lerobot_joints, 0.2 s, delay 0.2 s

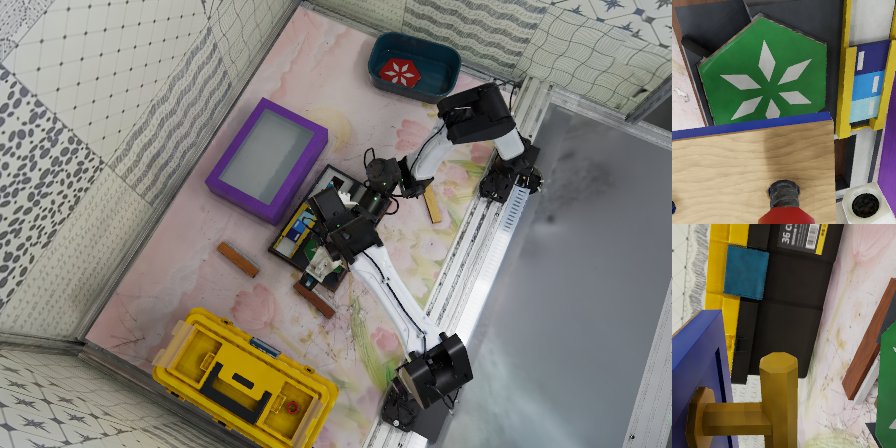R joints 43 119 46 63 -41 71, 274 100 108, 10 99 -12, 19 -14 -97, 11. L joints -34 89 82 -65 0 -112, 288 121 187, 23 -18 -96, 95 -16 25, 22. Camera 158 376 1189, 14 -28 -95, -89 -45 0
{"right_j1.pos": 42.7, "right_j2.pos": 118.5, "right_j3.pos": 45.8, "right_j4.pos": 63.4, "right_j5.pos": -40.9, "right_j6.pos": 70.9, "right_grip.pos": 12, "left_j1.pos": -33.8, "left_j2.pos": 88.9, "left_j3.pos": 81.7, "left_j4.pos": -65.5, "left_j5.pos": -0.5, "left_j6.pos": -111.9, "left_grip.pos": 25}

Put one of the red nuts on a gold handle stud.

{"right_j1.pos": 42.7, "right_j2.pos": 118.6, "right_j3.pos": 45.8, "right_j4.pos": 63.5, "right_j5.pos": -41.1, "right_j6.pos": 70.9, "right_grip.pos": 0, "left_j1.pos": -33.7, "left_j2.pos": 90.5, "left_j3.pos": 81.8, "left_j4.pos": -65.6, "left_j5.pos": 0.0, "left_j6.pos": -111.5, "left_grip.pos": 19}
